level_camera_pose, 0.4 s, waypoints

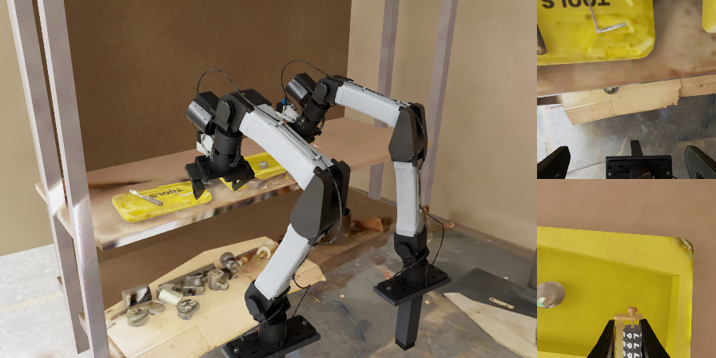R 68 437 1336, -38 82 42, 73 -1 68, 21. L -118 420 982, -23 88 42, 87 -1 50, 92. Camera 932, 0 37 93, 100 0 0
R517609584462582542573499568021 L471605496477588542587499550092

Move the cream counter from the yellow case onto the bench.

R517606585462582542573499568016
